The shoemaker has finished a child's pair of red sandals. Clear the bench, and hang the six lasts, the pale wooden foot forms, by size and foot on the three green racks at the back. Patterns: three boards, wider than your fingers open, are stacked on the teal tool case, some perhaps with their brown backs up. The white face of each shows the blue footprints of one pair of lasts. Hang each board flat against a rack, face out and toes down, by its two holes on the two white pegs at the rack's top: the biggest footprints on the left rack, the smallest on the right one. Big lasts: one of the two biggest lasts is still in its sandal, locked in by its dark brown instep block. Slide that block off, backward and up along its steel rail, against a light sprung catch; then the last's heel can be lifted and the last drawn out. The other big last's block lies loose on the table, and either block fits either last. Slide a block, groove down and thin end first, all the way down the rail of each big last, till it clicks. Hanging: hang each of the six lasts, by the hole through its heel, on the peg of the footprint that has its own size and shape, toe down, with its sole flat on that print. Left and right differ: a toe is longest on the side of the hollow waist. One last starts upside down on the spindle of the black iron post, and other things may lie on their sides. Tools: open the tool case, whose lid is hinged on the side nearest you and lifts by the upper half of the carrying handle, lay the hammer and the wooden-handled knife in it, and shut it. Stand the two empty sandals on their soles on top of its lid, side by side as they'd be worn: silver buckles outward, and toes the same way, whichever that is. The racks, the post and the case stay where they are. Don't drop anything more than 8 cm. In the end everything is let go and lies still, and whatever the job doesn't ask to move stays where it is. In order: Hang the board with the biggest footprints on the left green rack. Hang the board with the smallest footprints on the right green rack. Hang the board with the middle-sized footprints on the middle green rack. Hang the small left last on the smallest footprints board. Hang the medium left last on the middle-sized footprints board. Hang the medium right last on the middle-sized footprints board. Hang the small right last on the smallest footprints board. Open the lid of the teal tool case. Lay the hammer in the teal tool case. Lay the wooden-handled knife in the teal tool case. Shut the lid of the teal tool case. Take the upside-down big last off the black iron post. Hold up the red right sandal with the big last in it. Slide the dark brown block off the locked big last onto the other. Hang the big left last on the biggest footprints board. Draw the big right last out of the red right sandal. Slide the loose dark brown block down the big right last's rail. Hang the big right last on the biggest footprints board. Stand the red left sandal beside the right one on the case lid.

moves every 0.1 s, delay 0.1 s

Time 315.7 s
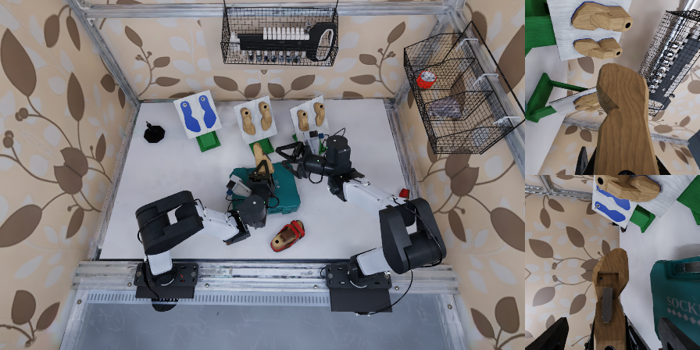C563 R506688363411523538525597499077 L496690358515499599474404503034

L502504498
L502503498
L502503499
L501502499
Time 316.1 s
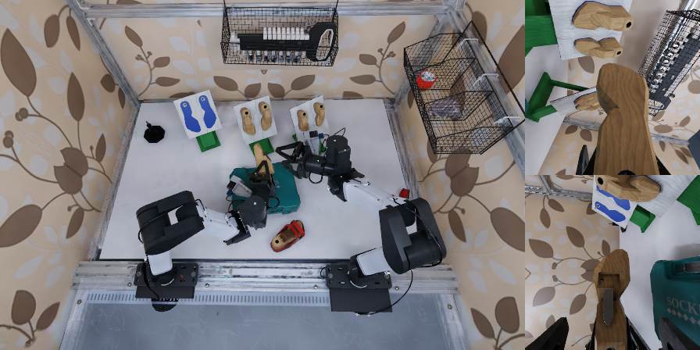C563 R506688363411523538525597499077 L496690358515499599474404503034

L500502500
L500502500
L500502500
hold
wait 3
